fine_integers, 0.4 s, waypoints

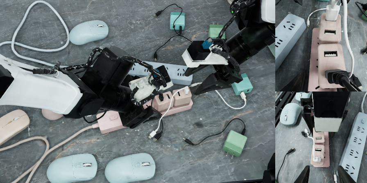R 261 -174 91, -16 70 -70, 97 23 0, 47. L 240 -77 26, 14 -69 -71, -97 -22 2, 58. Camera -119 -12 724, 50 -4 -87, -9 -100 0
26061,-17365,9108,-15161,-19140,-6418,4716,23995,-7662,2588,19760,-15643,8023,5769

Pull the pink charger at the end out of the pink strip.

25451,-16571,10032,-14804,-18926,-6842,4830,24134,-7669,2836,19804,-15632,8119,5648
